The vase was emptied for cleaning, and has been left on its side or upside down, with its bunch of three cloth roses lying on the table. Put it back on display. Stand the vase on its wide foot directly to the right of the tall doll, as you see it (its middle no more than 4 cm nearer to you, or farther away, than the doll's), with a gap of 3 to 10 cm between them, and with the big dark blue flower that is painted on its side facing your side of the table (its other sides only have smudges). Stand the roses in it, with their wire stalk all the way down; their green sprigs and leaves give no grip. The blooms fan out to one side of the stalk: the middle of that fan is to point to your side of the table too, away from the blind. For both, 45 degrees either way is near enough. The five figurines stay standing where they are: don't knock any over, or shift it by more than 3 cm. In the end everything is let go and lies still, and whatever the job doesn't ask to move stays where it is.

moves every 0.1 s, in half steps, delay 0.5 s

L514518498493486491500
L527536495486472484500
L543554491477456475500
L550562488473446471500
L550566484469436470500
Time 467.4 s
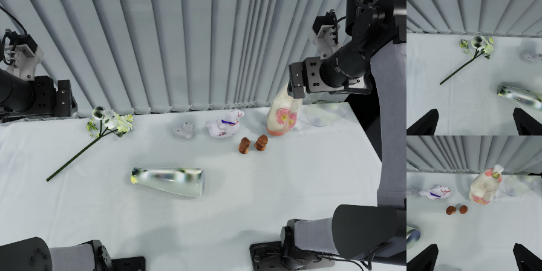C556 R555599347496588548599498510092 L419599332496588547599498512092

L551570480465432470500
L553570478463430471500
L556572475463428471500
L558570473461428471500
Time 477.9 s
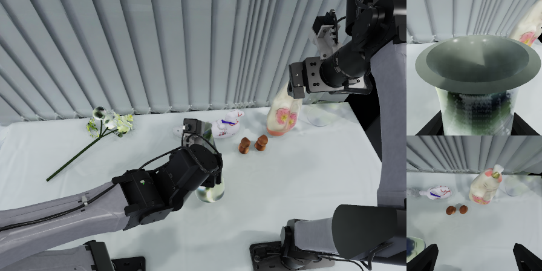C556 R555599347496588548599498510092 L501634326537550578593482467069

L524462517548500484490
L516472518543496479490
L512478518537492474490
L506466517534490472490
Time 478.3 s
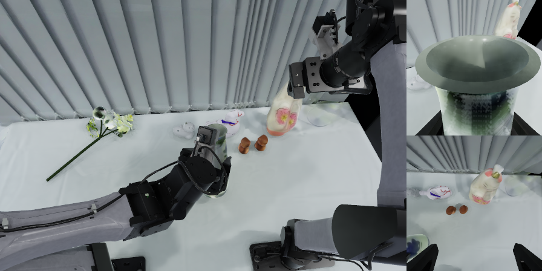C556 R555599347496588548599498510092 L506634326544539581589495455069

L502460516528488469490
L496464516524488471490
L494472515522486472490
L490476515519486476490
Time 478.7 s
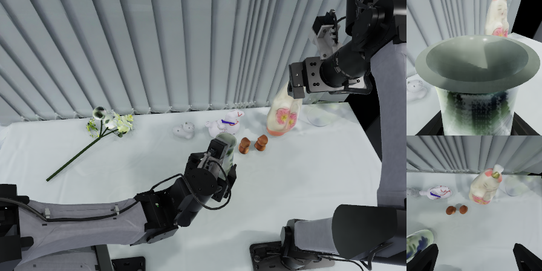C556 R555599347496588548599498510092 L509642326547534581585505448069

L488482513517486478490
L485488510514488482490
L485494510514488484490
L483494508512488485490
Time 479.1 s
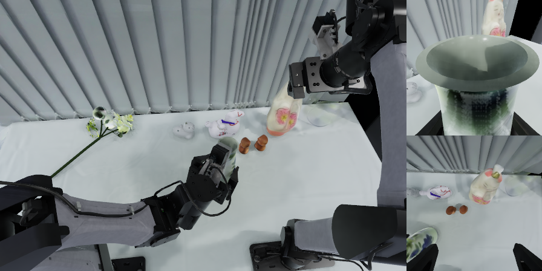C556 R555599347496588548599498510092 L511643327549528582585503448069

L481500508512488487490
L479506505509488489490
L479504505509488491490
L477504503507490493490
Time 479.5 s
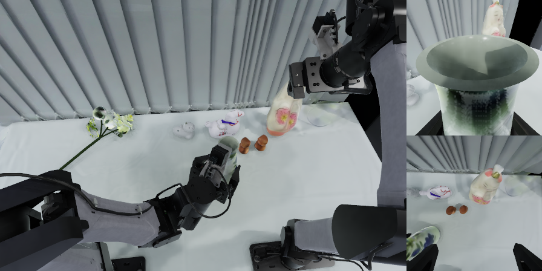C556 R555599347496588548599498510092 L512643327550524583586501449069

L477504503507490495490
L477504503507490495490
L477504503507490495490
L477504503507490495490
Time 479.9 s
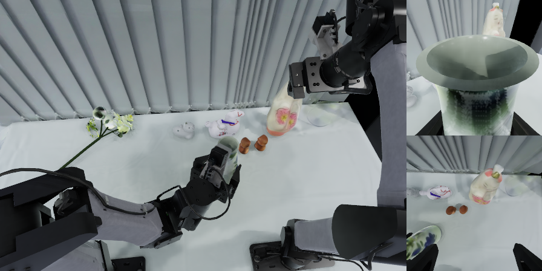C556 R555599347496588548599498510092 L512643328550521584586500449069

L479504503507490495490
L481504506504490499490
L485502506502492500490
L489504505
L492504503
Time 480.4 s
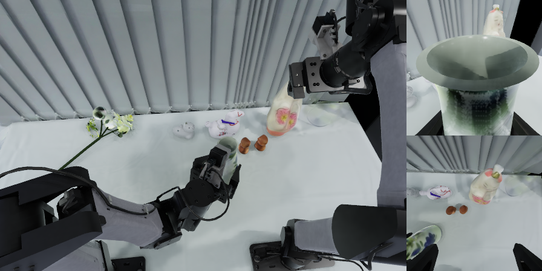C556 R555599347496588548599498510092 L512643327550519584586499449069

L494504503
L496504501
L498504502
L498504502
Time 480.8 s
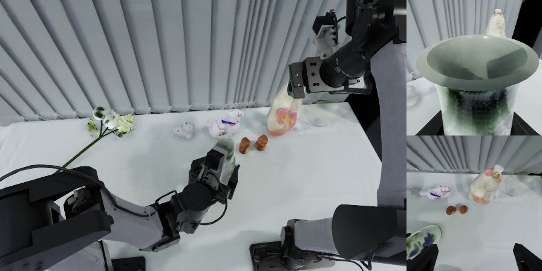C556 R555599347496588548599498510092 L511643327549517586587498451069

L498504500
hold
L498504502
hold
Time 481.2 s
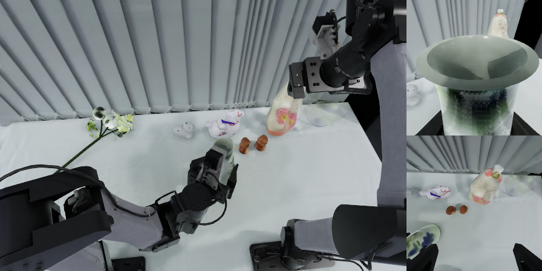C556 R555599347496588548599498510092 L510643328547517586588498452069

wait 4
L498504500500500502524
L498502500500500502524
L500502500500500500521
L508494497
L513490496503504494500
L511488495503504494500
L511488495503504494500
L497484471501504494500
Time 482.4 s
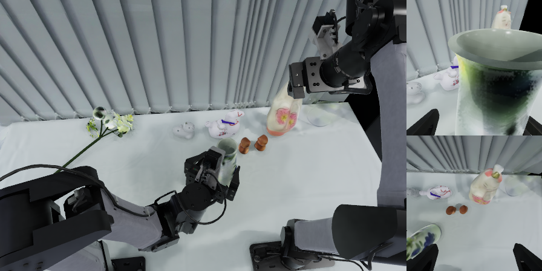C556 R555599347496588548599498510092 L509645328545519587589501454092

L482482447
L465474427500502496500
L453468422499500496500
L446474451490500501500
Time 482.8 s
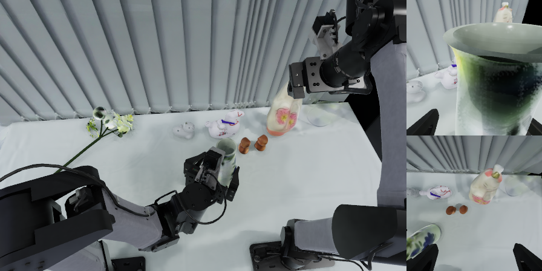C556 R555599347496588548599498510092 L509645328545519587589501454092

L438488480483500510500
L426508515475504519500
L418528530468510528500
R491506489502488502500 L419538536464518532495
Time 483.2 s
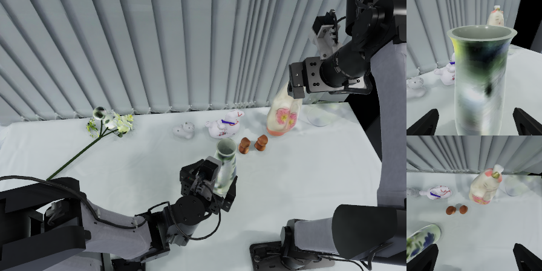C556 R555599347496588548599498510092 L505640317550516585586500449092

R481512477505478505500 L430538528462528532495
R470518464509466507500 L439526521463534526494
R463512459515458510500 L444514513463538520500
R457510460521452513500 L443506505464540516495
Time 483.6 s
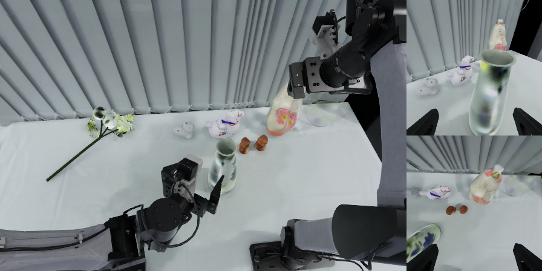C556 R555599347496588548599498510092 L493634320546520587589497454092

R450512462521448513500 L441498503467542510500
R446518463521446513500 L432496500469544506495
R444516463523444513500 L426502497468544502500
R442518463524444515500 L421500490472544499495
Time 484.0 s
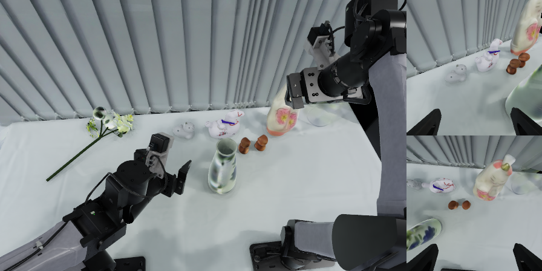C556 R552603341488588547597501523092 L472639331540543581589502455084

R440520462524444515500 L421494488479546493500
R438522462524444515500 L421494486483544488495
R436522460526444515500 L419492486488542484500
R436524460526446517500 L415494483490538483495
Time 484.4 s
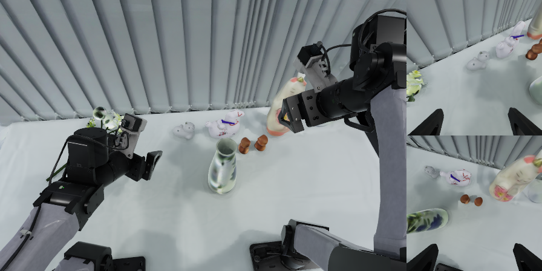C556 R547608335474584547591504542092 L455640337539558571588499452079

R434526462526446517500 L410494481491536479500
R432528463526446517500 L406496478493534477495
R430532463526446519500 L404498476493532473500
R431532471524452517500 L407500470494530471495
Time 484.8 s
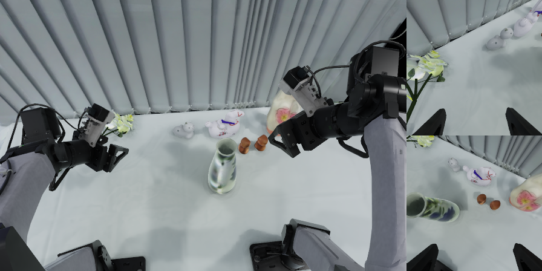C556 R540614328458579545578506563092 L433644340545568558583492445073

R430530479524458517500 L407500468494528469500
R438522492520468515500 L425506469492524467495
R447518502517478512500 L441514469490522467500
R458510511513488512500 L491518477490518469495
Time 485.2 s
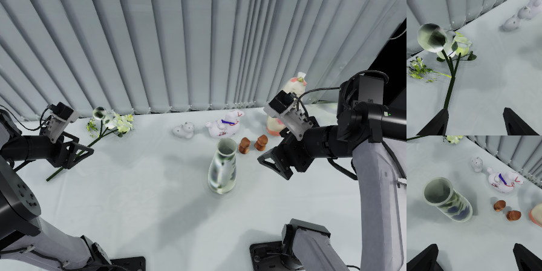C556 R531623321442572538559504581092 L405650341553571547575485436066

R464506514507496511500 L526520487490514470500
R472502515505500511500 L555506493491508473500
R476502513503502508500 L560496501493502477500
R485500508501504506500 L556490501493500479500
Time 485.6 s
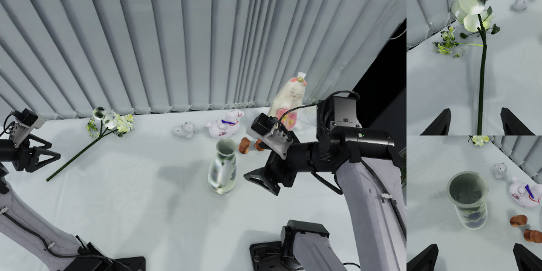C556 R524629319435568533545500589092 L386656341561568541568482429061

R491498505501504504500 L544484501494498481500
R496498503 L528474501496496483500
R498500500 L524472501496494483500
R496502498 L524472499496494483500
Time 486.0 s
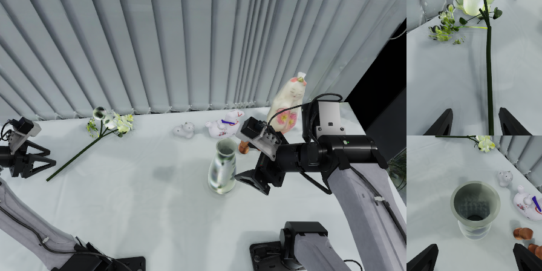C556 R519630320432565533542499591092 L387662340566566536563477426058

R497502496 L526472499496494483500
R499500496 L524472499496494483500
L525474497496496485500
L521476497496496487500
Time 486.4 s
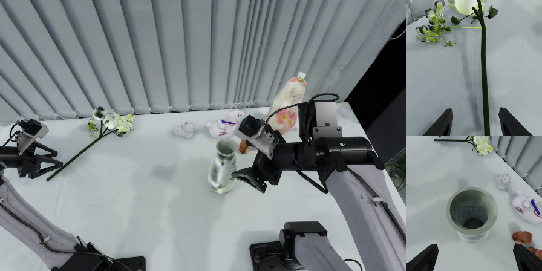C556 R519630322431564534543498590092 L389663340567566534562476425058

L517482496495498491500
L509486495497498494500
L504490497
L500494498
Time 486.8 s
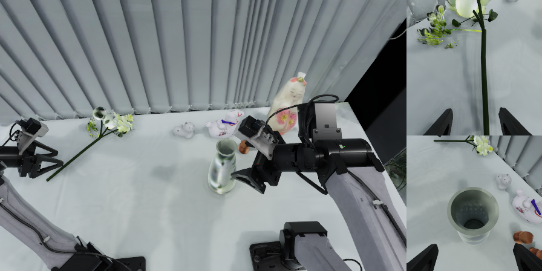C556 R518630321431564534544499590092 L391662340569563535562473426058

hold
hold
L496502500
L496502500
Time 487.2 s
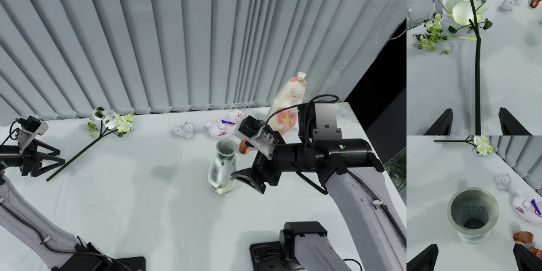C556 R518630321431564535544499590092 L392660340571561535561469427058

L496502500
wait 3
R481518506 L517518510
R466534514 L536534519
R459542521 L545542524
R465534536504506500500 L542544533503500506500
R474522543508510501500 L526536535507498509500
R478516544508510499500 L514532534507496509500
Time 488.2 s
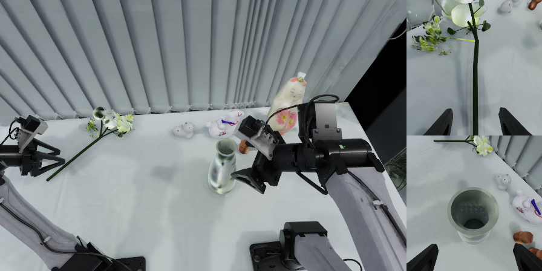C556 R518631321431564534544499590092 L393660340572561535561469428058

R483508538508510499500 L504524529509496507500
R488504533508510499500 L501520524507496507500
R495500528508508499500 L498512520507498505500
R499498524506506499500 L496508518507498505500
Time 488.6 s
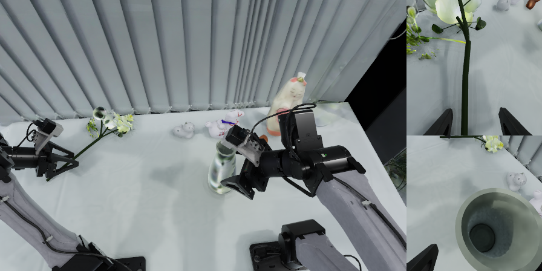C556 R511638321429564530540502592092 L403666341573561531560465428058

R500496520506506499500 L496508516507500505500
R500498518504506499500 L496508514507500505500
R500496516506504499500 L496508514505500505500
R500498514506504499500 L497508512505500505500
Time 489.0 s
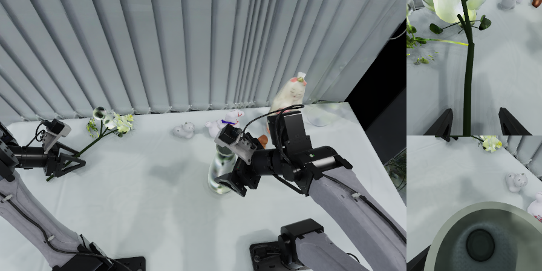C556 R509640323430564531542502591092 L404668343572561532561466428058

R501498512 L497508510505500505500
R501500508 L497508506
R500502504500500500460 L498508504502500502460
R500502500500500500460 L498506502500500502460
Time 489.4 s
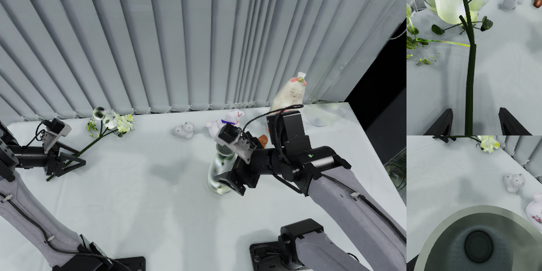C556 R509640324430564533543501590092 L403668343572561533561467428058

R500502500498500500460 L500504498498500500463
R500500500500500500460 L500504496496500500482
R500500500500500500460 L501502494496500500494
R502500500500500500460 L501502494496502498494
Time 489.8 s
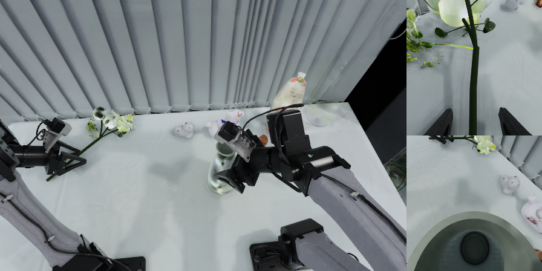C556 R509640326431563535544499590069 L403668345570562535562470427028

L503502494496502500494
R500488500 L503490488
R500476500 L502478480
R500452498 L506452467
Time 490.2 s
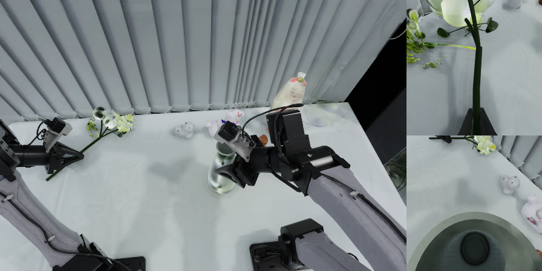C556 R509640326431563535544499590066 L403669345570562535562471427007

R500426498 L508428453
R500394500 L510402439
R494368503507498505490 L507390430
R489388505511496507490 L509420443
R490422501509496509490 L513452461499502494494
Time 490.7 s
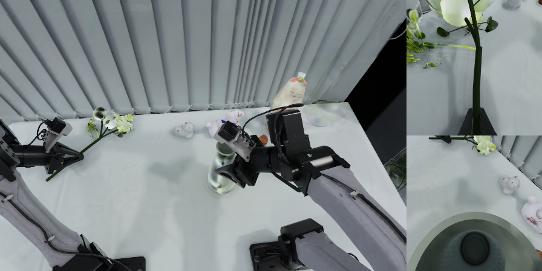C556 R509640325431564534544499590066 L403668344570562534562470428007

R491456495505496507490 L513480477497502492494
R491464495503496506490 L510490483499502494494
R490456501509496509490 L506490487
R487452504511494511490 L506490487
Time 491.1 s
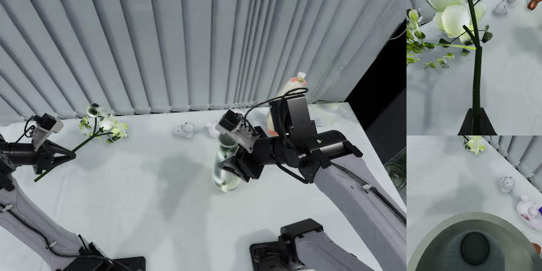C556 R510628326434567535546499589066 L403654337568564535563472428007

R487452506513494510490 L503490490
R487460504511494509490 L501492492
R490476501507496509490 L500494496
R492488497503496506490 L500494500
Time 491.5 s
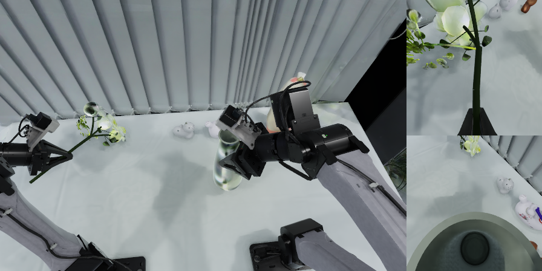C556 R511629325435569532546502589066 L404653336570563534562471427007

R496492500503498504490 L500496502
R498494502
R500496502
hold
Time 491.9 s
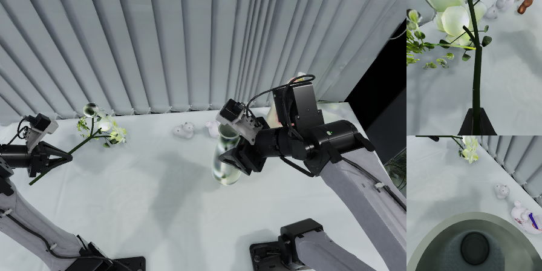C556 R509624325432565534545500589066 L405652334571562534561469427007

R500500504
R500502504
R500502504
R502504502
